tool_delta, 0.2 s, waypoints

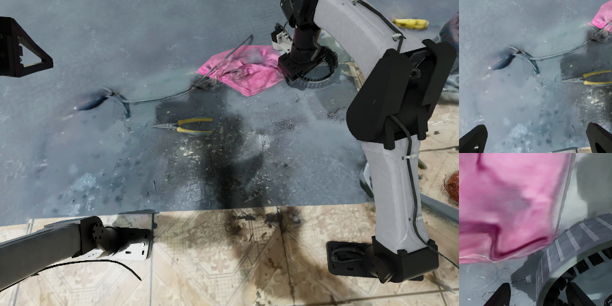R 182 515 425, 12 99 9, 84 -15 53, 52. L -334 236 239, 4 88 48, 100 0 -8, 92. Camera 539, -3 94 34, 100 3 0

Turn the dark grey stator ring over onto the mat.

R501503509501500501499
